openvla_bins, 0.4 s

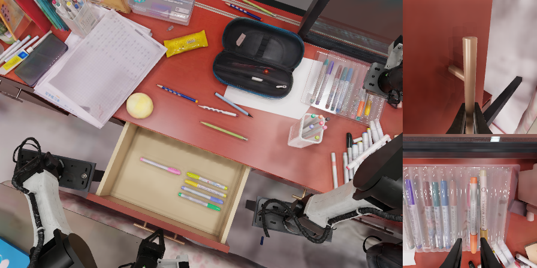R 447 -120 814, 10 0 100, 94 34 -9, 22. L -123 295 922, 24 -53 81, -25 77 58, 9. Camera 1027, 0 -17 -99

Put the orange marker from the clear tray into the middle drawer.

128 129 133 127 128 129 57 128 128 128 128 128 128 0
